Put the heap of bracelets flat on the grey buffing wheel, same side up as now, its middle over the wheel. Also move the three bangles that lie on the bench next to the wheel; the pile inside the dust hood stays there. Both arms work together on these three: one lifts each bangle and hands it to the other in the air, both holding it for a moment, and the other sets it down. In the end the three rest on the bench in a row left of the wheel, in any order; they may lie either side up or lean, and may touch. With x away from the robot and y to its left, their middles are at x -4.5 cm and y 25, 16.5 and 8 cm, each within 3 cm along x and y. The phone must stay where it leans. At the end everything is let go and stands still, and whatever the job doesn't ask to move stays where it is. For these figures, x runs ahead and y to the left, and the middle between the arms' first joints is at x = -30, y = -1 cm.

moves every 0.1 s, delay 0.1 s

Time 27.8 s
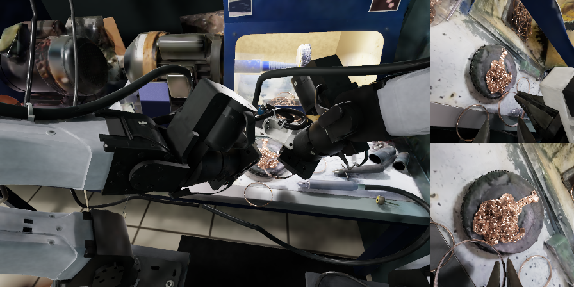C545 R531599330479586547561474575005 L511586323547564561574434512026

R484470515508497509500 L500500503
R486475512507498508500 L500500502
R489485505504498506500
R493494501501498504500
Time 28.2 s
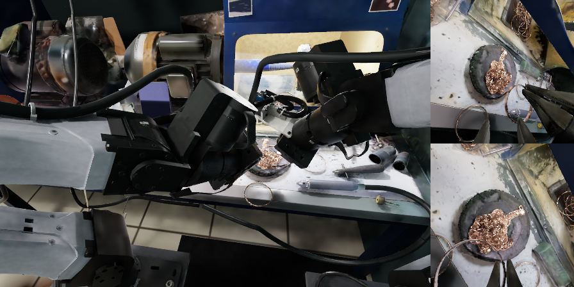C545 R529592334475581553562472573005 L511587323547564561574434512026

R495497501
R497498501
hold
hold
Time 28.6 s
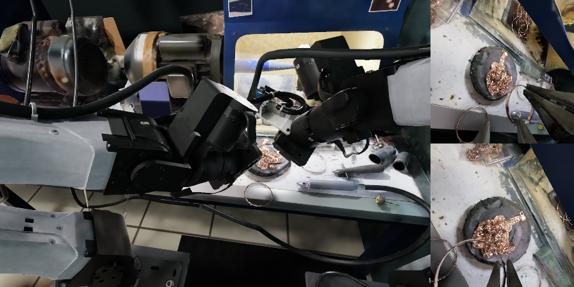C545 R527591334472580552562473574005 L511586323546564562574434513026

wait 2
L504503503
L507506506499500500500
L506509507
L506508506
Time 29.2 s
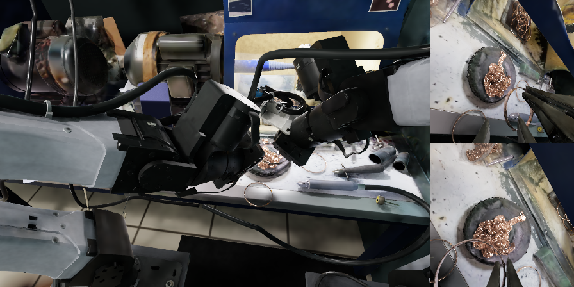C545 R527591334472580553562473574005 L513588325545564562574434514026

L507505505
L507505504
L507504504
L508504503498503500500
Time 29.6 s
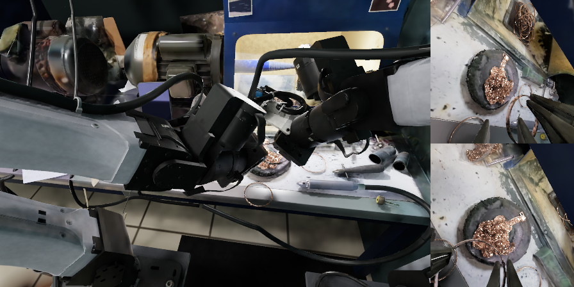C545 R527591334472580553562473574005 L514590327545564563574434514026

L507503503498503500500
L507500502499503499500
L507496501499503498500
L506495500499503498495
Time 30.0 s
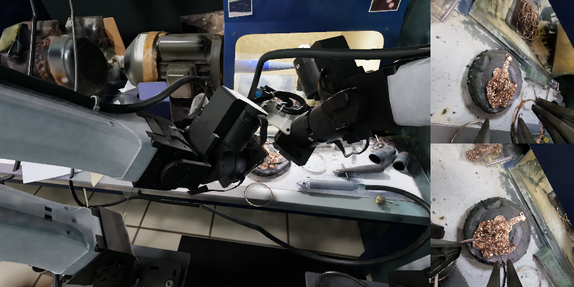C545 R527591334472580553562473574005 L514592328544565562574435515026

L506495500499503499495
L506495499500503499495
L505496499500502499495
L504497500500502499495
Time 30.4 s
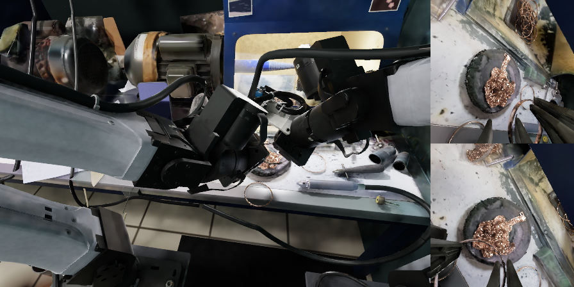C545 R527591334472580553562473574005 L515592328545565562574435514018

L504497500500501499495
L503498500500501499495
L501499500500500500495
L500500500500500500495
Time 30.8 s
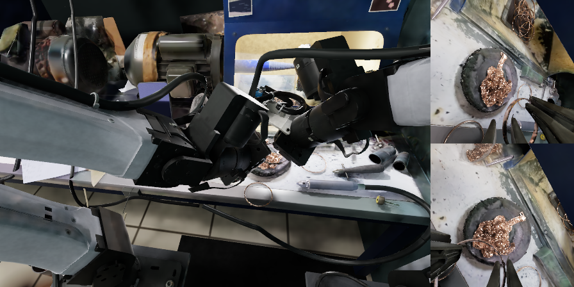C545 R527591334472580553562473574005 L516591328546564561574434514011

L500500500500500500495
L500500500500500500495
L500501500500500500495
L500501500500500500495
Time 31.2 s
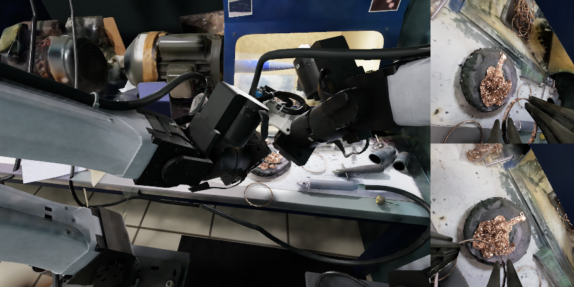C545 R527591334472580553562473574005 L516591328546564561574434513006

L500501500500500500495
L499501500500500500508
hold
hold
hold
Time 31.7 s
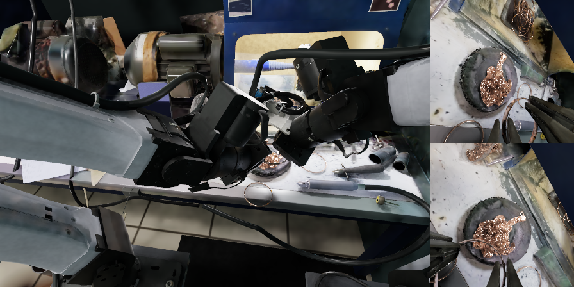C545 R527591334472580552562473574005 L516591328546564561574434513006

hold
R500500500500500500515
R500500500500500500515
R500500500500500500508
hold
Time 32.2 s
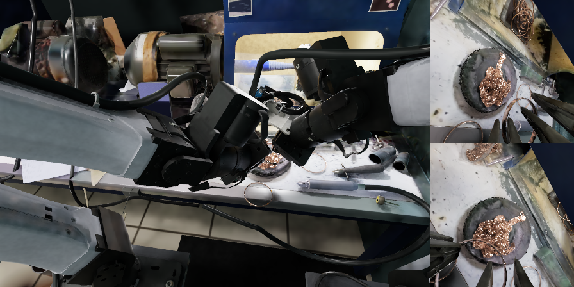C545 R527591334472580552562473574019 L516591328547564561574434513006

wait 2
R502498499
R503496497
R506491495
R508487493
R511486493500499499500 L484503502499500503500
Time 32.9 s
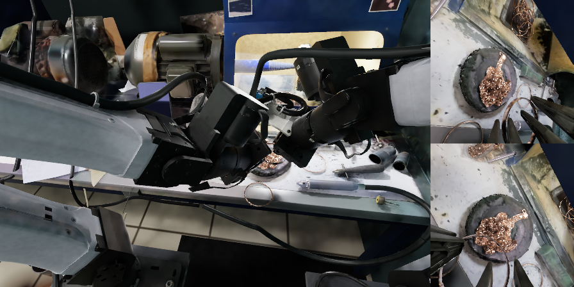C545 R528591332473582551561474575019 L516591328547564561574434513006

R514488492497498498500 L470504505499500506500
R513490494497497498500 L468502505500500506500
R517501494493496497500 L469501505500502506500
R520509494489494495500 L467504505499504508500
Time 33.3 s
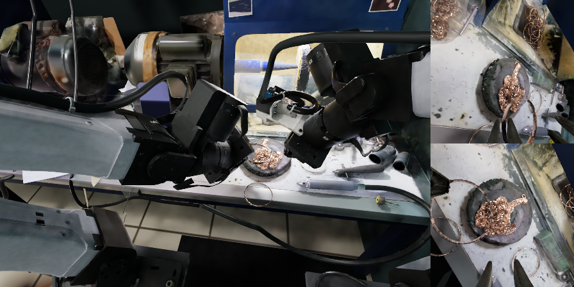C545 R534590329476586545560476576019 L506592331541567561577438517006

R517511495489494496500 L473505503499504507500
R516514496490493496495 L474505502500505507500
R518513498490493496495 L470507503500505508500
R514509499492494497500 L475506502500505507500
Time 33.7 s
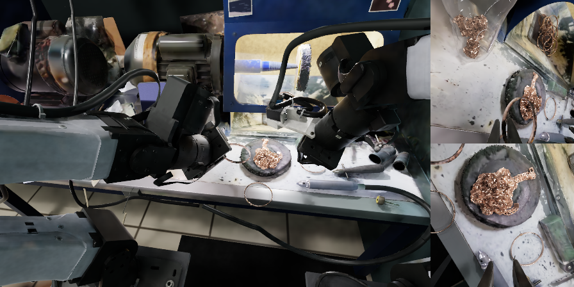C545 R541596327481593531556484581015 L494594333535571561581444519006

R510515502495495499500 L480506501500506506500
R507519504498496500500 L483508500499506505500
R507522503498497500500 L483509500499505505500
R505518496496498501500 L490506499499505504500
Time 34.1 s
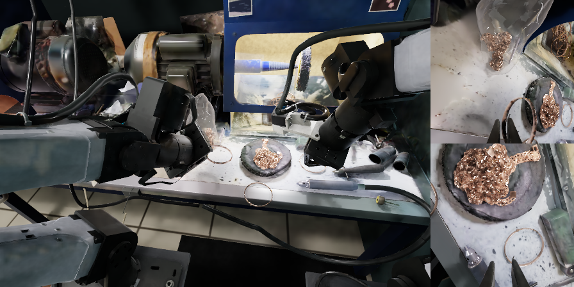C545 R544600330483594529553484583015 L486596335531573561584449519006

R504519492496499501500 L497509497499505503500
R503519492497499502500 L501512497500504501500
R503519491496499502500 L501515497
R502517489495499502500 L500514497
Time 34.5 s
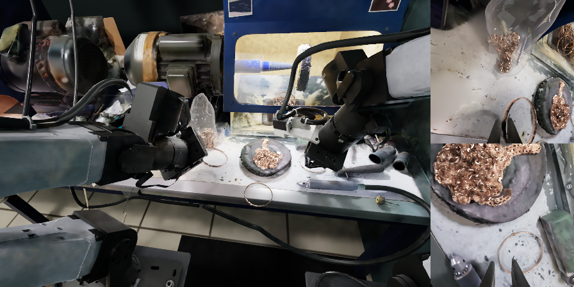C545 R546604330484595528552484584015 L485599335532573560585450516006

R501513490496499502500 L500510497
R500508492497500502500 L501505498
R499505495498500502500 L501502499
R499503497499500502500
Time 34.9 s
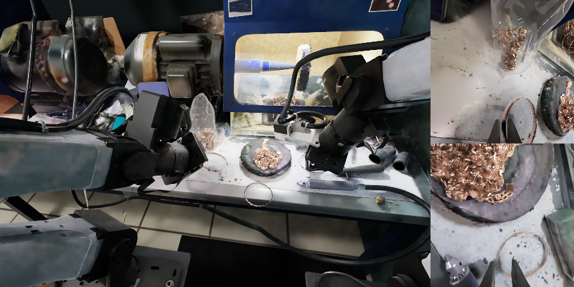C545 R546606330484595528552484584015 L485601335532574560585450516006

R499501499
R499502498
R499502498
R499501498
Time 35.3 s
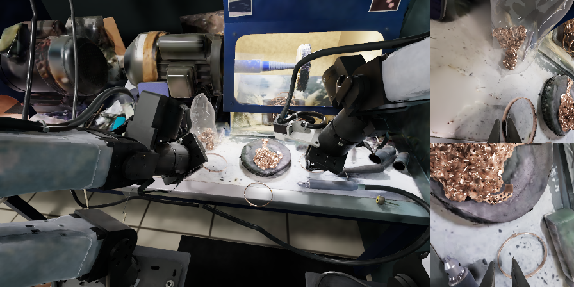C545 R546606331484595528552484584015 L485602335532574559585451516006

R499501498
hold
hold
hold
hold
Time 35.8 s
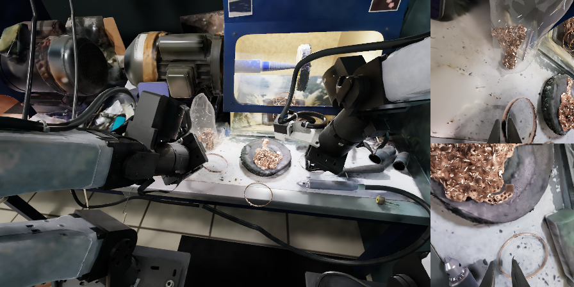C545 R546606331483595527552485584015 L485602335532574559586451515006

hold
hold
hold
hold
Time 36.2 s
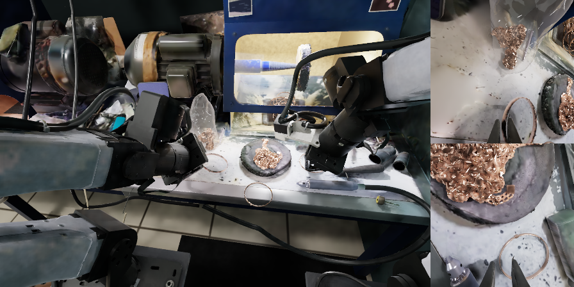C545 R546606330482595527552486584015 L485602335532574559586451515006

hold
R501503498
R503506496
R503508495 L501503500500499499500
R503510494 L502506499500498497500
R501511493 L501510497500498497500
R500510493 L500513494498498498500
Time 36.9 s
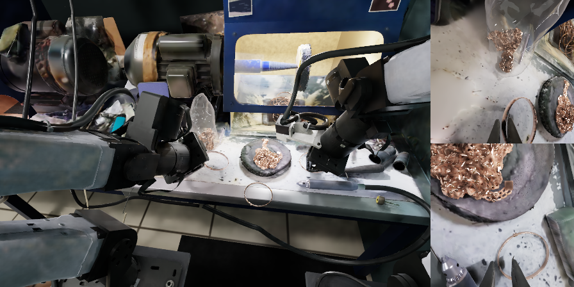C545 R547607330482594528552485584015 L486602336533572561584448515006

R500510494 L501512494
R500509494 L501511496498499499500
R500509494 L500510496
R500509495 L500509495
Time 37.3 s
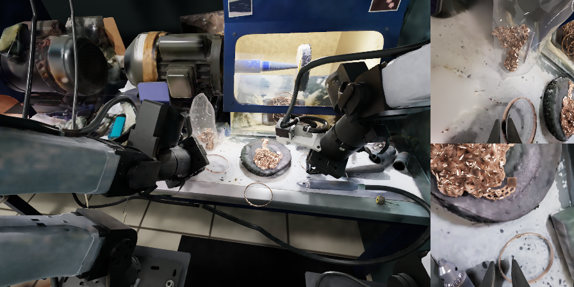C545 R547609330482594528552485584015 L486605336533571561584447516006

R500509495 L500508495
R500509494 L500506496
R500509493 L499505497
R500508493 L498504497500500501500
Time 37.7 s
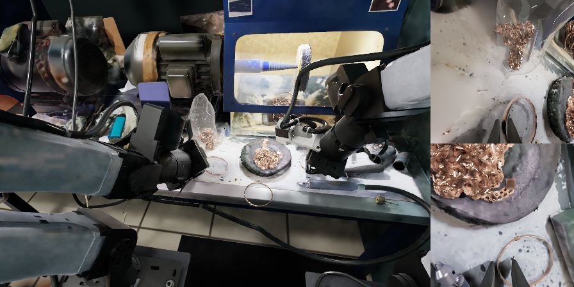C545 R547609331482594529552484584015 L485606335533572561584448516006

R500509492498500500495 L499503497500501501514
R500509492498500500495 L499504497499501501512
R501508492498500500495 L500503497499501501507
R501508492498500499495 L500503497
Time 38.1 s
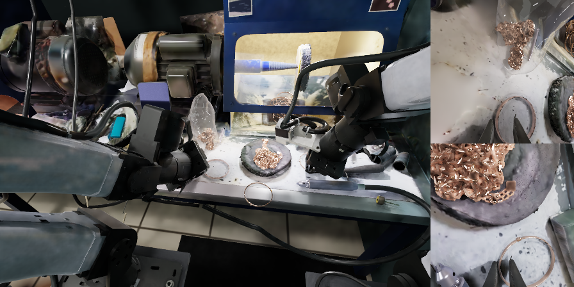C545 R546609331480594529552485584008 L485606335533572561584448515018

R502508493498500498495 L500502498
R503508493497500498500 L500502498
R503508493497500498500 L500502498
R503507493497500498500 L500502498
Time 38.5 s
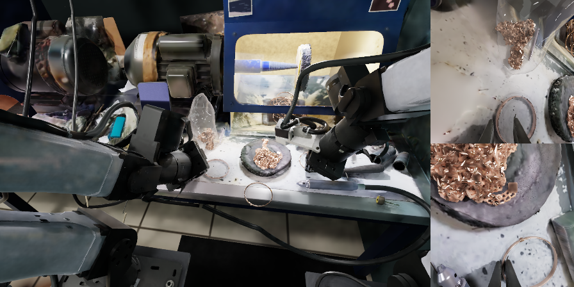C545 R546609331480593530552485584003 L485607335533572561584448515018

R503507493497501498500 L499502499
R503500499498501498508 L499496499501500500500
R502493506499501498500 L500489500502500499500
R502486509501501498500 L501481502503500498500
R502480512503501498500 L503474506505499497500
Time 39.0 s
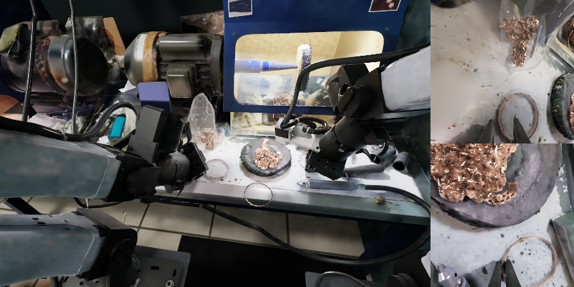C545 R546609330480594528552486584003 L484606333533573560584449516018

R502475512505501498500 L503471505505500497500
R502470513506501498500 L503467505505500497500
R493461508507498497500 L502469507507506497500
R484456503508495496500 L502471510509513497500
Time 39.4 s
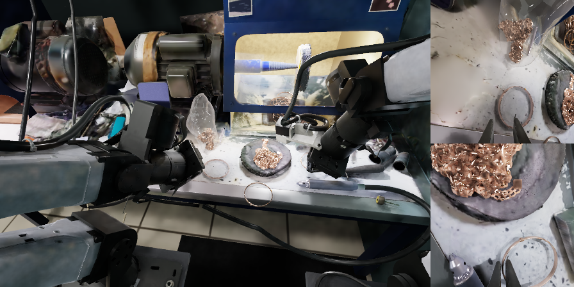C545 R546605329480595524552489585003 L484601332534572560584448514018

R485462505509496496500 L503477509507513498500
R477469508510490497500 L505480506506519500500
R470475506510485496500 L505481506506522500500
R461476504510481496500 L504479507508525500500
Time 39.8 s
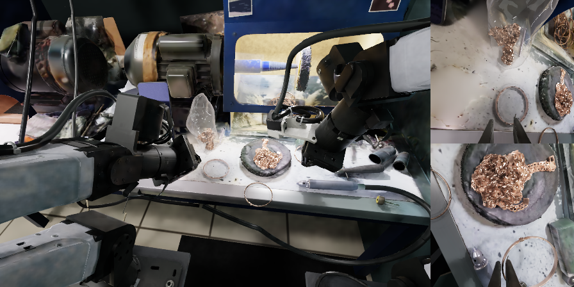C545 R538599326480595525541485590003 L482599333541571557586448503018

R458474504511479496500 L505477506509528499500
R458477506511480496500 L507475506510530498500
R457481507511480496500 L507473507511531498500
R457484507510480496500 L507473507512531498500
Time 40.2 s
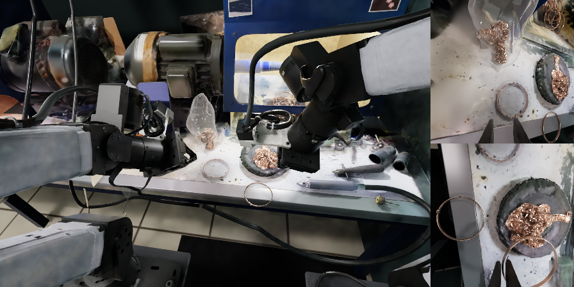C545 R524596324476594525518479596003 L480597333553571546584449482018

R456486507510479497500 L506472508513531498500
R456489505510479497500 L505472509514530498505
R455490504510479497500 L504472510515530497505
R457494502509479497500 L503474509515529497500
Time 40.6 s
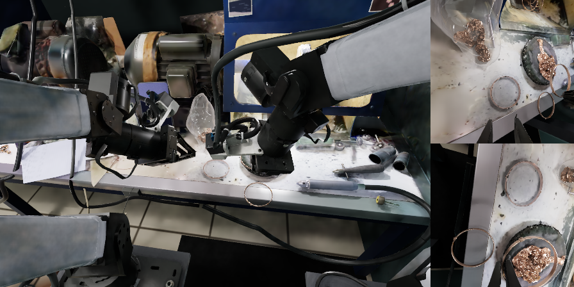C545 R510597323473593523494474596003 L480593333565570531575448459022

R460496502508481497500 L502477509515527497500
R471494504507486498500 L502480509515521497500
R474493505507488499500 L502482510514518497500
R475492506508489499500 L502484508512516497500
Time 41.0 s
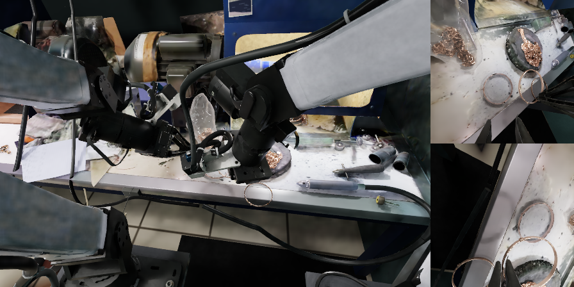C545 R501600320472594520476473593003 L481591333572567520563450440022

R474493505507489499500 L501486509510514497500
R478492505506490500500 L500487509509511498500
R484489507506494500500 L503490509508508498500
R488486507505497501500 L505493509507505498500
